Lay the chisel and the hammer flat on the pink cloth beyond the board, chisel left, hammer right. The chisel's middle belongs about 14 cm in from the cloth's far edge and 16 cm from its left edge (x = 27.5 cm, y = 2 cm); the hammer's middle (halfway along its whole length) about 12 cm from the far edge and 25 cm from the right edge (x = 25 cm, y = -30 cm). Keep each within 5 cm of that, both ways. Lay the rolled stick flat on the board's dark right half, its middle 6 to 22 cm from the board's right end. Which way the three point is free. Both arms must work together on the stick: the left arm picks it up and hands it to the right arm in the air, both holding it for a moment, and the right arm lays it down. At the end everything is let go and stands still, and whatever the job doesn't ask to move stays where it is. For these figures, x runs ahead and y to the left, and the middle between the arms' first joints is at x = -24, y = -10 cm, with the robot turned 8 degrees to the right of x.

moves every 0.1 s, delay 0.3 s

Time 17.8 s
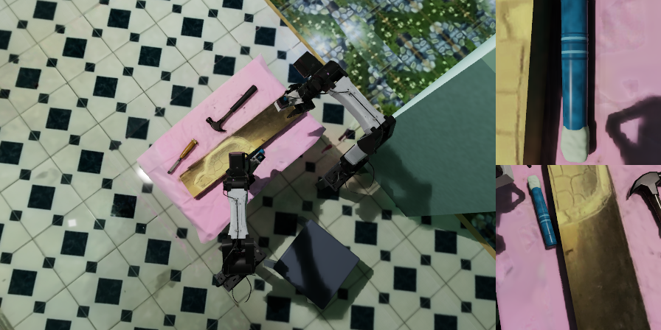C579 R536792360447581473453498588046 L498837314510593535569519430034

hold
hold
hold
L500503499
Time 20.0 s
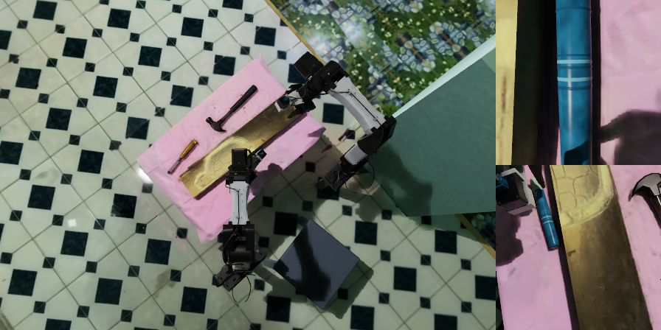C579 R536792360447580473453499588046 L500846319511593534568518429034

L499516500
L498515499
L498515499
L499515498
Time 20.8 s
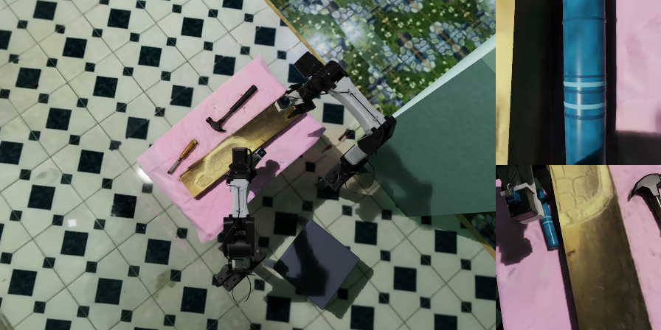C579 R536792360447580473453499588046 L500851321511593536568519429034

L498506496
L499507496
L499506497
L499504497
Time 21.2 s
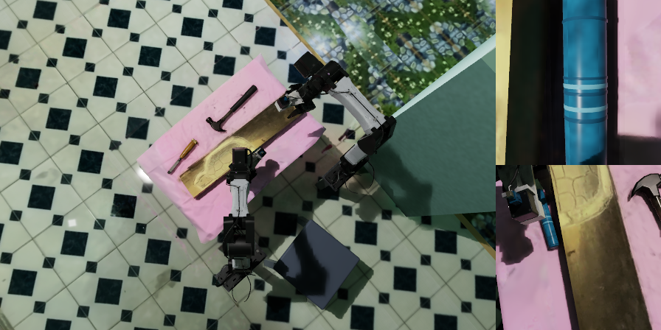C579 R536792360447580473453499588046 L500852322511593536568520429034

L499504497
L499504497500499500494
L499504497500499500494
L499504498500499501488
L498503499500499501488
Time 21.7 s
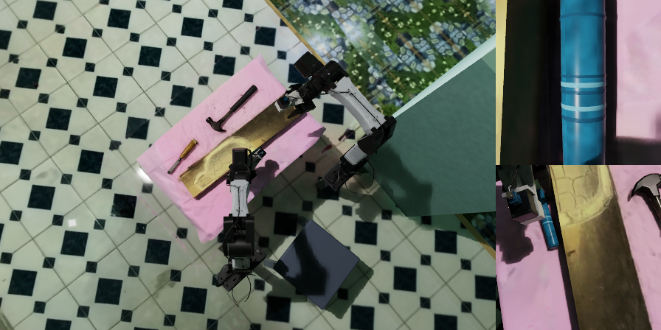C579 R536792360447580473453499588047 L500852321511593536568520429033

L497503499500499501488
L497503499500499501489
L497503499500499501494
L497503499499499501494
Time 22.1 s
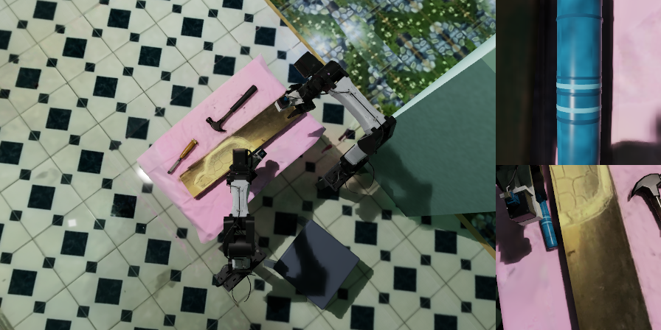C579 R536792360447580473453499588047 L501852321512593536568519429019

R495504495500499499500 L499489499499499501494
R490508490500497499500 L501476499500499501504
R485514485500494499500 L502461498502499503500
R481521480500491498500 L502448497505499505500
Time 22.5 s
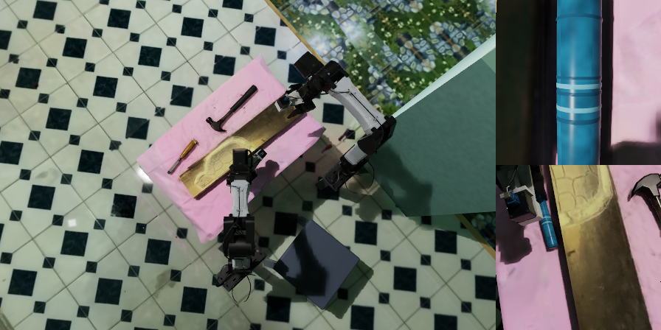C579 R536792360447580473453499588047 L501852321512592536568519429019

R485521483499493497500 L503447499506500505500
R484524484499492497500 L502447501511500508500
R483526483499490497500 L501452500513499511500
R482529480499488497500 L500456499514499513500
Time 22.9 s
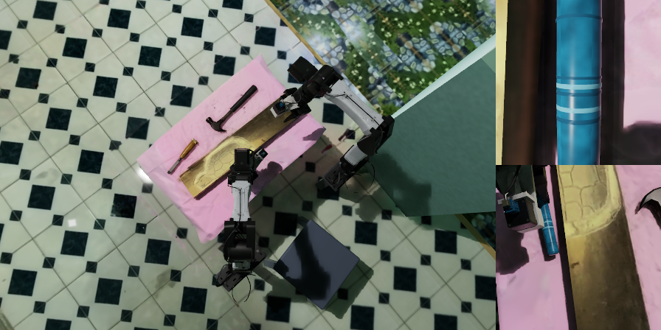C579 R531794355448580470447498585047 L501846320508593536568521430019

R483529481500488498500 L498460499514499513500
R487526484500490498500 L496466501513499512500
R490521488501492499500 L493470505512498510500
R493519490501494499500 L493472509511499508500
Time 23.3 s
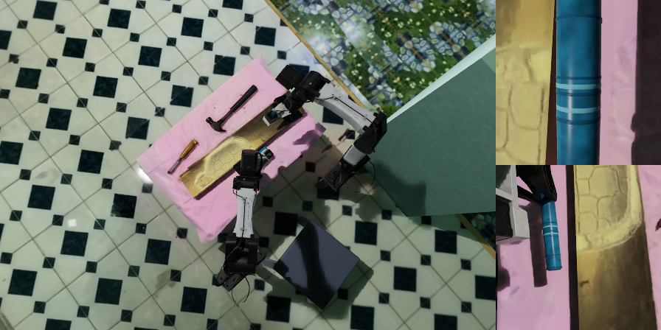C579 R525801350453581464438500579047 L503835320499589546564535432019

R495517491500495499500 L493473511510499506500
R497516492500495499500 L495473511510500505500
R497515493500496498500 L497472511510501504500
R498515492500496498500 L498470512510501504500
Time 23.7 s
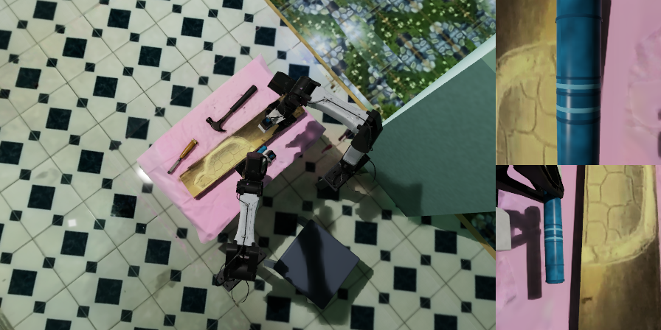C579 R522806347456581461433500574047 L502830320491585551561545435019

R498515491500496498500 L498469512510502504500
R499515491499496498500 L499468513510502504500
R500513493499497498500 L500468512510502502500
R501511495499498498500 L501469512510501501500
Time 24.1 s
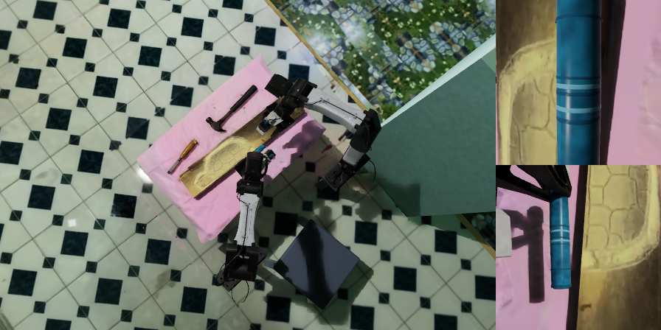C579 R520808346457581460431499572047 L500830321487584553560549437019

R502509494 L501471510509501501500
R503508494 L501472510509501501500
R503508494499498498500 L501472509509501500500
R503508494499498498500 L501472509509501500500
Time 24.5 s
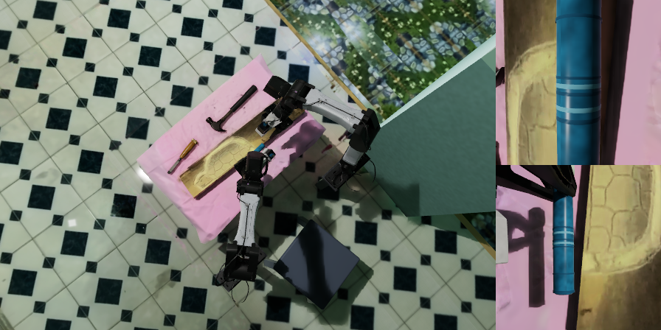C579 R519810345457581459430499572047 L500829321486583554558551437019

R503506495 L502475509508501500500
R502503497 L501484506505501500500
L501496503
L500503499
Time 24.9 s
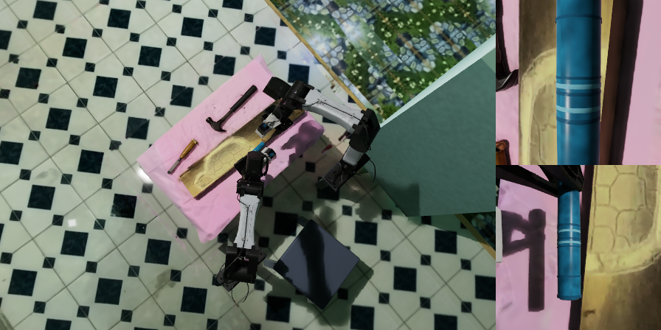C579 R520811344459581458429500571047 L500824323486580558558554439019

L500505498
L500504498
L500504498
L500504498
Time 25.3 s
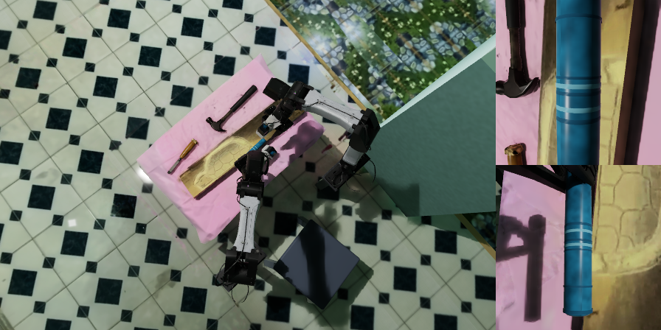C579 R520812344459581458429501570047 L500821324486578561558557441019

L500504498
L500504498
L500504498
L500504499
L500504499
L500504499
L500504499
L500504499
L500503499
L500503499
L500503499
R496508495 L500503499
R492514491500501499500 L500502500
R491513492 L500502500
R488511495501503501500
R488510499502503502500
R489512499502503502500
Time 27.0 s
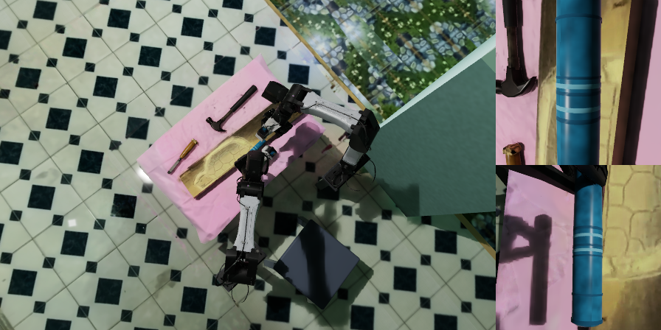C579 R520815341461581456428503569047 L500821324486578561558556441019

R489509499502503502500
R489506501502503502500
R489505501502503502500
R490505501501502502500
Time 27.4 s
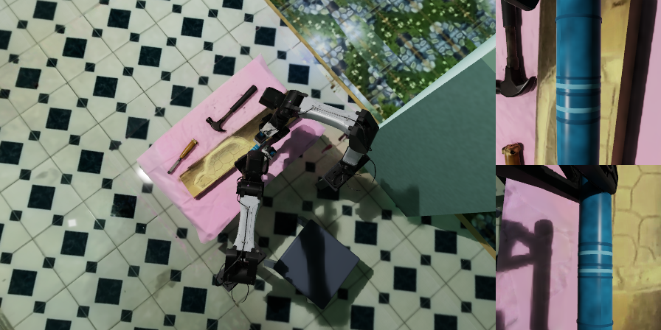C579 R518819339462581457428503569047 L500821324486578561557556441019

R491507501
R492507501
R494505502501502501494
R495504502501502500494
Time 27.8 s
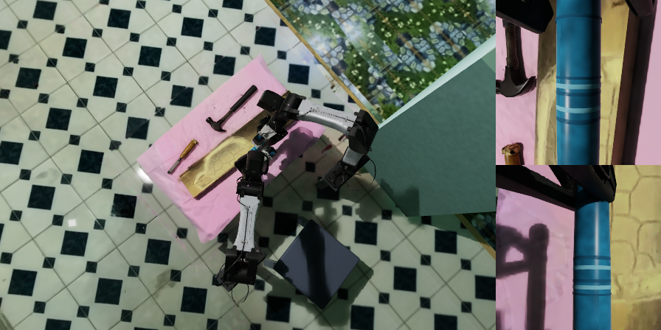C579 R516820338460581457429502570047 L500821324486578560557556441019

R495502503501502500488
R495501503501502500488
R496501503501502501488
R496501504501502501488
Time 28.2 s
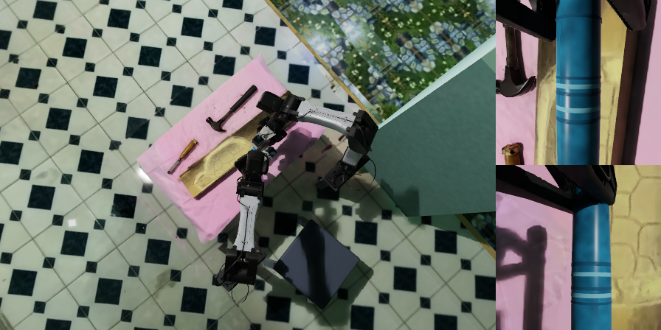C579 R516822337460581458429502570039 L500821324486578560557556441019

R497501503500501501488
R498501502500501500488
R500501500499501500490
R500501500499501500494
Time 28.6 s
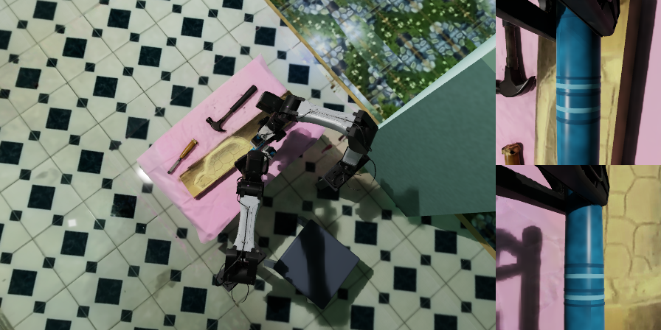C579 R515822338459581459429500571022 L500821324486578560557556440019

R500501500499501500494
R500500501499501500494
R500500500500501500504
hold
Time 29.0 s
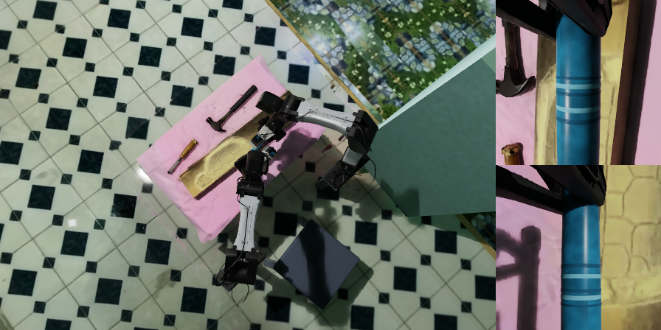C579 R515822338459581459430500571019 L500822324486578560557556440019

hold
hold
hold
hold
hold
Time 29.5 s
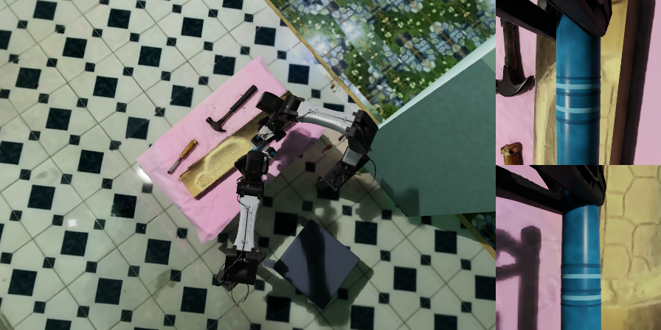C579 R515822337459581459430500571019 L500822324486579560557556440019

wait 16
L500499500500500500527
L500499500500500500527
L499499499500500500518
R499498498499497501500
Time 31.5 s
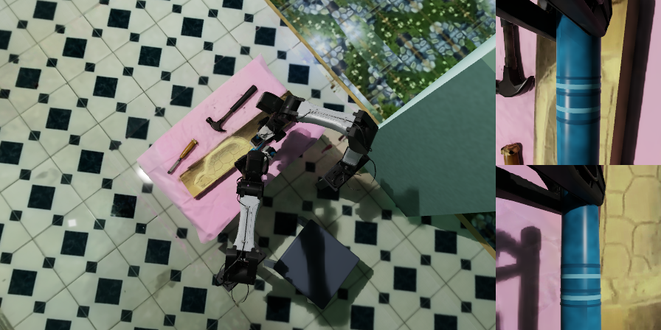C579 R515822338459582459431501572019 L500822324486579560557556440023

R499498498499496502500
R499498498499497501500
R499498498499497501500 L499492490
R499498497 L498484482
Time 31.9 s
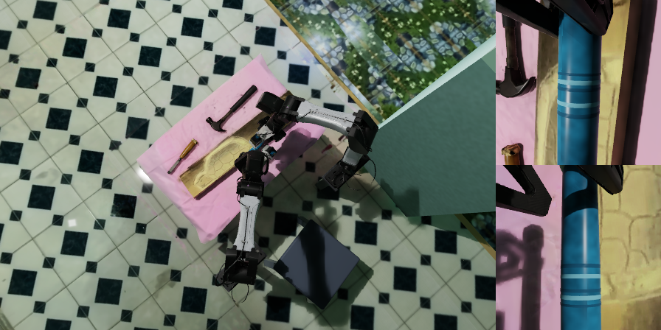C579 R515823338459582461432501573019 L500822324486578561557556441045

R504498507 L494476471498499498500
R508498515 L490472463495498496500
R509499518 L490479464493498496500
R515502526497500498500 L490484467490497493500
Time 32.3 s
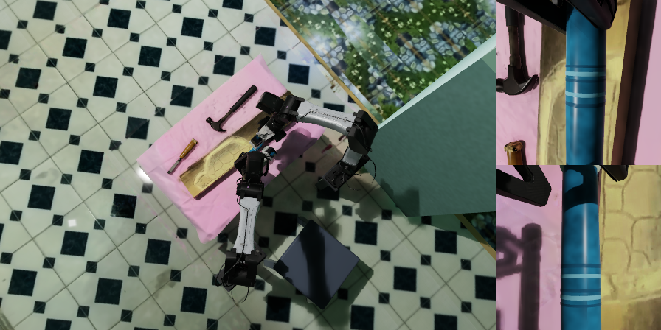C579 R515822338460582460430500572019 L500819322486578562558557441045

R518503529495500496500 L491490469487496490500
R521504531493500495500 L492492471486496489500
R524505531491500493500 L492492470486496488500
R526504529489500491500 L492492468486496487500
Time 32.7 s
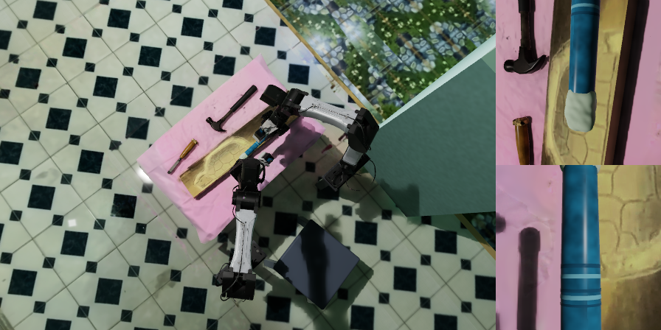C579 R518821345458582460431500572019 L497809314487579560561553442045

R525504526488500491500 L493494468486496487500
R527504525487500491500 L494493469487497488500
R529504524487500491500 L496493470488498489500
R527503522487501492500 L497494472489499490500
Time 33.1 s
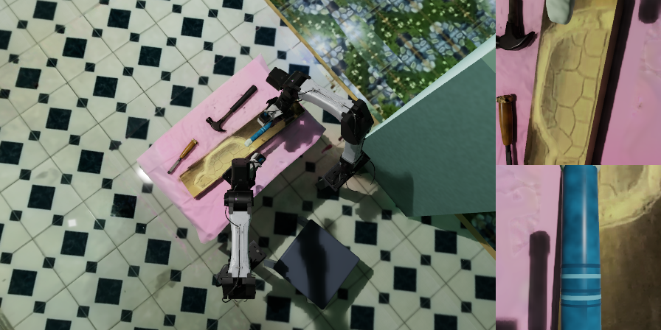C579 R524822359461582457434508575019 L492805308492586551570541442045

R526513519488501492500 L500498478491500493500
R525522516488500491500 L504502484493502495500
R522526512488500491500 L506504489495503496500
R516531506490499492500 L505503492496502497500
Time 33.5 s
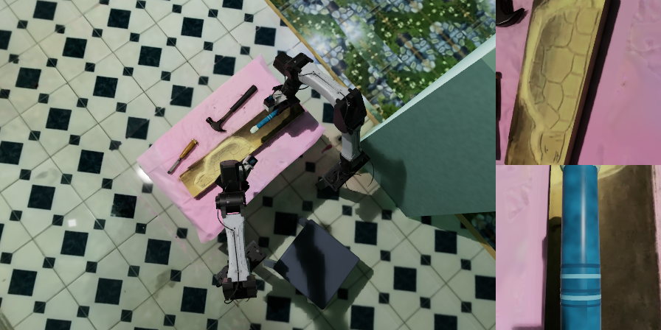C579 R531823371464580452437517576019 L488801302497589545576531443045

R512534500492499492500 L504502493497502498500
R509532495493499492500 L503502494497502498500
R508533494494499492500 L502501495498502498500
R507530494495499493500 L501500497
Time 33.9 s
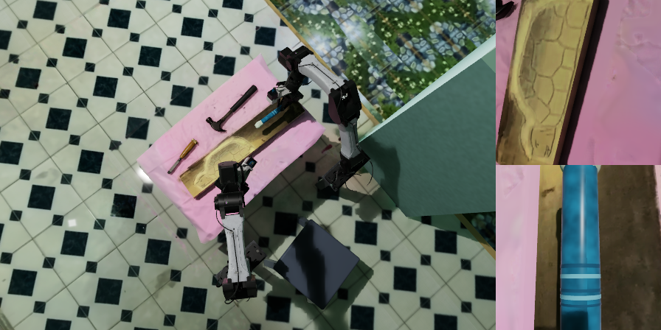C579 R535830377467577446439526575019 L489801300499591542577527442045

R507526495496499494500
R507521495497499495500
R507519495497499495500
R507517495497499495500
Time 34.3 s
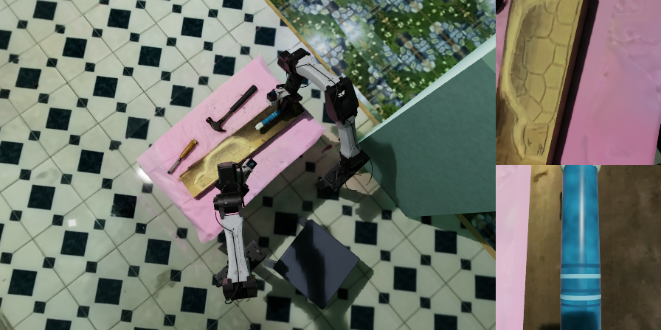C579 R536837377468576443440530574019 L489802299501592540577525441045

R507516495497499494500
R508514494497499494520
R508513493497499494520
R509512493496499494514
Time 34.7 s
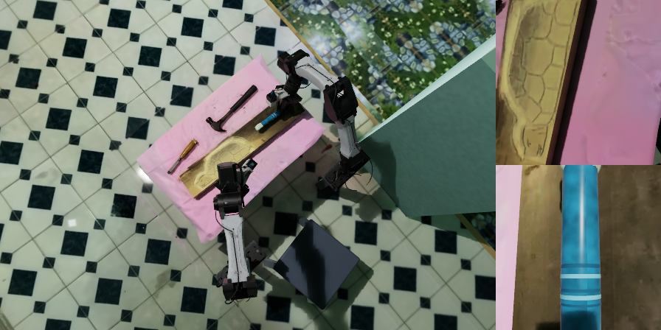C579 R536839377468576444440530574019 L489801299502592540576524440045

R508512493496499494500
R507510494497499495500
R506506495498499496500
R503490499
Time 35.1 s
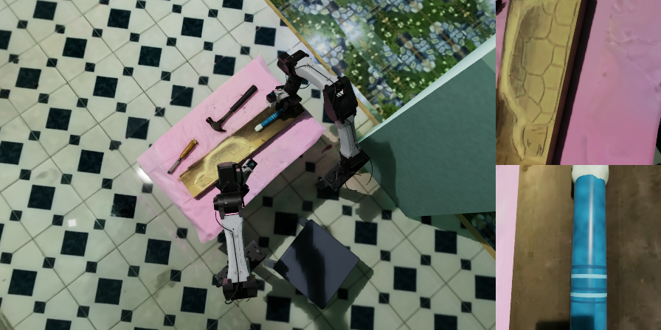C579 R536841377469576443440531574038 L489801299502592540576524440045

R501477503
R500464509503500502500
R498453514507500508500
R500458510507500509500
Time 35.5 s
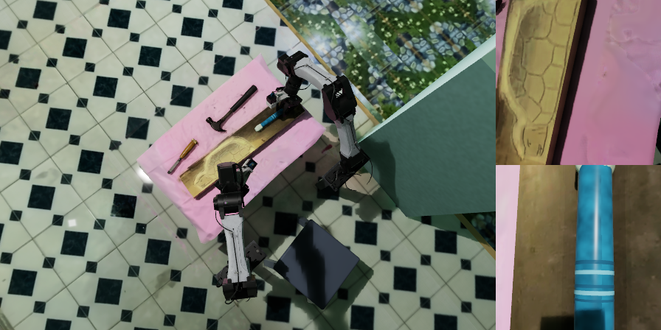C579 R537842376472576442441534573039 L489801299502592540576524440045

R502455511511500512500
R502453514514500514500
R502454515514500515500
R501460514513500515500
